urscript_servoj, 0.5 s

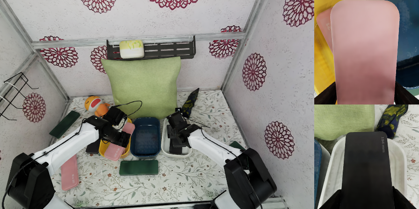R joints 26 90 57 -25 18 23, 369 -179 112, 60 -5 -80, -3 -100 4, 70. L joints -29 97 78 -53 -3 -7, 325 125 118, 25 -9 -96, -39 -92 -1, 76. Camera -60 -60 832, 65 -2 -76, -6 -100 -3
servoj([0.4597, 1.5715, 1.0013, -0.4394, 0.3082, 0.3938]) # right
rq_move(49) # right
servoj([-0.5123, 1.6994, 1.3529, -0.9253, -0.0489, -0.1299]) # left
rq_move(29) # left

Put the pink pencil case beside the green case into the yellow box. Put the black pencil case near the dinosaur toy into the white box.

servoj([0.5179, 1.5630, 0.9347, -0.3810, 0.4106, 0.5761]) # right
rq_move(168) # right
servoj([-0.4032, 1.8215, 1.4398, -0.8810, -0.1202, -0.3929]) # left
rq_move(152) # left
